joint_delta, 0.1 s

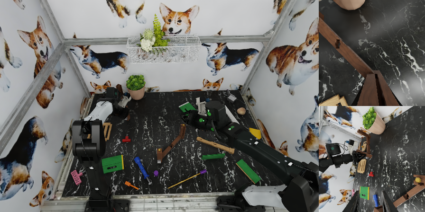R joints 30 74 58 -10 -15 52, 331 -57 258, 61 66 -44, 13 -62 -77, 34. L joints 0 116 90 -37 13 24, 488 259 97, 43 -23 -87, -47 -88 0, 26. Camera -130 61 891, 64 -1 -76, -3 -100 -1

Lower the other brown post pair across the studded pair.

R500500500500500500501 L501503499507500505474
